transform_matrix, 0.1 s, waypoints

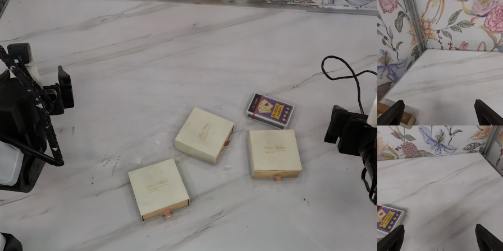R 331 -277 110, 90 -6 -42, -9 -100 -4, 94. L 369 343 121, 94 29 -19, 28 -96 -9, 94. Camera -111 9 707, 55 4 -83, 8 -100 1
right matrix: 0.418 -0.086 0.904 0.331 -0.074 -0.995 -0.060 -0.277 0.906 -0.042 -0.422 0.110; gripper: 0.094
left matrix: 0.212 0.279 0.937 0.369 -0.033 -0.956 0.292 0.343 0.977 -0.093 -0.193 0.121; gripper: 0.094

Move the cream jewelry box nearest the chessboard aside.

right matrix: 0.523 -0.026 0.852 0.306 -0.046 -0.999 -0.003 -0.219 0.851 -0.038 -0.524 0.120
